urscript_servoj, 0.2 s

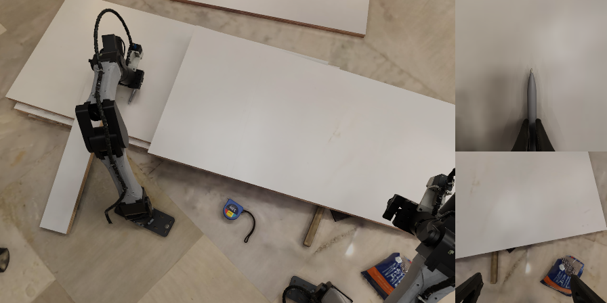R joints -13 77 99 -83 -5 -10, 275 -360 307, 49 -3 -87, -3 -100 1, 93. L joints 34 119 97 -50 9 24, 404 550 78, 33 4 -94, 14 -99 1, 8. Camera -19 -7 1100, 30 14 -95, 42 -91 0
servoj([-0.2327, 1.3355, 1.7234, -1.4548, -0.0904, -0.1831]) # right
rq_move(0) # right
servoj([0.5911, 2.0703, 1.6863, -0.8746, 0.1517, 0.4246]) # left
rq_move(233) # left

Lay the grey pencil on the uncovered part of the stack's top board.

rq_move(255) # left
